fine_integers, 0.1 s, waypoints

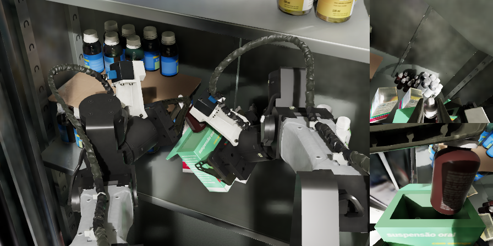R 301 105 176, 23 77 -59, 97 -13 22, 76. L 304 167 256, 96 -27 3, -24 -80 56, 19. Camera -271 -94 709, 72 32 -62, 40 -92 0
30076,10499,17589,-17671,-17269,-10955,7616,30372,16692,25598,18217,2910,17336,1868

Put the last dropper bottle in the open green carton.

30068,10058,17201,-18039,-17257,-10680,6881,30426,17161,25616,18227,3027,17554,1180
